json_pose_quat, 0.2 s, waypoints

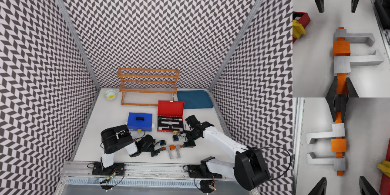R 158 -176 72, -4 39 -92, 99 14 1, 53. L 134 -55 18, 12 -85 -51, -99 -14 0, 14. Camera -139 46 908, 64 3 -77, 3 -100 -1
{"right": {"position": [0.158, -0.176, 0.072], "rotation": [0.145, -0.643, -0.740, -0.135], "gripper": 0.053}, "left": {"position": [0.134, -0.055, 0.018], "rotation": [0.324, 0.657, -0.569, 0.374], "gripper": 0.014}}

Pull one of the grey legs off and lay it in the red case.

{"right": {"position": [0.153, -0.176, 0.071], "rotation": [0.154, -0.638, -0.742, -0.135]}, "left": {"gripper": 0.000}}
